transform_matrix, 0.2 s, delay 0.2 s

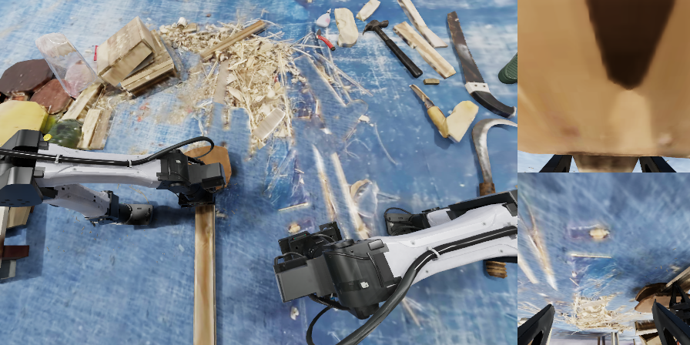R -55 -96 170, 33 13 -94, -35 94 1, 91. L 44 209 38, -13 0 -99, 14 -99 -2, 58. Camera -82 -3 712, 33 5 -94, 4 -100 -3
right matrix: -0.878 -0.348 0.329 -0.055 -0.323 0.937 0.131 -0.096 -0.354 0.009 -0.935 0.170; gripper: 0.091
left matrix: 0.981 0.138 -0.135 0.044 0.139 -0.990 -0.004 0.209 -0.134 -0.015 -0.991 0.038; gripper: 0.058

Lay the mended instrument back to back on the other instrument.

right matrix: -0.877 -0.348 0.330 -0.055 -0.323 0.937 0.130 -0.096 -0.355 0.007 -0.935 0.169
left matrix: 0.982 0.135 -0.134 0.044 0.136 -0.991 -0.005 0.209 -0.133 -0.014 -0.991 0.037; gripper: 0.092
